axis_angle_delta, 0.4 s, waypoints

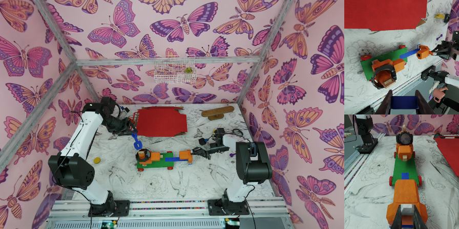R 257 -140 120, -4 94 -33, 100 4 0, 15. L 312 179 251, 5 -63 -78, -6 -78 62, 32. Camera -107 -27 906, 63 0 -77, -1 -100 -1

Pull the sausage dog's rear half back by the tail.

right position: -2.0 -2.2 0.4; rotation: 0.13 0.25 -0.96 3.9; gripper: 1.4
left position: 0.8 6.7 -4.7; rotation: 0.14 0.66 0.74 38.2; gripper: 2.1
